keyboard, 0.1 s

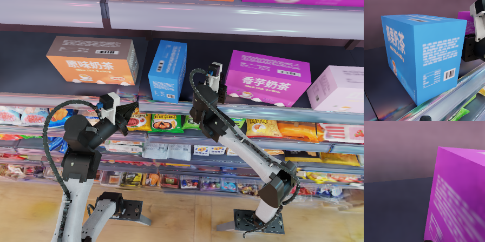R 148 559 503, 49 0 87, 86 -12 -49, 0. L -151 550 369, 68 1 74, 74 -1 -68, 0. Camera 894, 1 87 49, 100 -1 0

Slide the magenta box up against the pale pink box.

R> d3 f1 w5 e1
